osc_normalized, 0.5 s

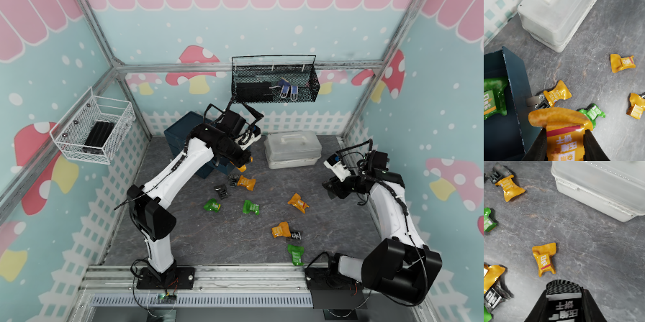R 294 -307 186, 50 38 -77, 60 -80 0, 30. L 359 19 263, 37 -41 -83, -77 -64 -2, 31. Camera -136 30 859, 63 0 -78, 0 -100 0

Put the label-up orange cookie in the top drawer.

[0.000, 0.000, 0.000, 0.000, 0.000, 0.000, 1.00, 0.183, 0.218, 0.162, -0.033, -0.028, 0.154, 1.00]
